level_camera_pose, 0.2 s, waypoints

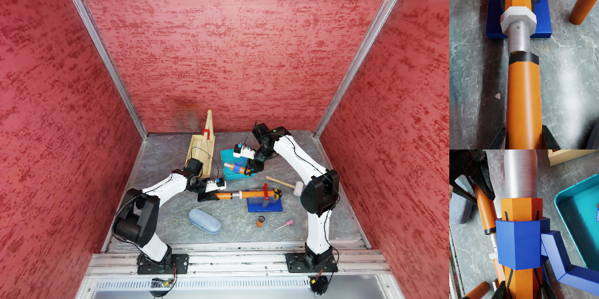R 100 704 459, -49 86 -11, 24 25 94, 28. L -41 806 382, 68 73 -2, 0 -3 -100, 28. Camera 888, 0 77 64, 100 0 0
R525676365451586489524525594028 L490702346568573498500497400028

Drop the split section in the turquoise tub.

R525676365451586489524526594000 L491700347568573500502498400000
